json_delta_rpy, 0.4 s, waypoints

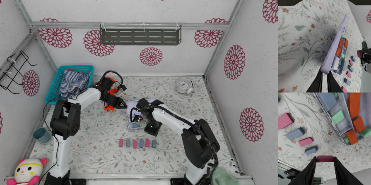R 262 -141 70, 5 -12 -99, 88 -46 10, 44. L 431 32 63, 1 -72 -69, -64 -53 55, 11. Camera -111 -50 875, 63 -1 -78, -1 -100 0

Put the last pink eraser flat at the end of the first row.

{"right": {"position": {"x": -53.9, "y": -23.3, "z": -22.7}, "rotation": {"roll": -7.5, "pitch": 11.6, "yaw": 20.6}, "grip": 0.36}, "left": {"position": {"x": 0.0, "y": -0.2, "z": 0.1}, "rotation": {"roll": -0.1, "pitch": 0.0, "yaw": 0.0}, "grip": 0.06}}
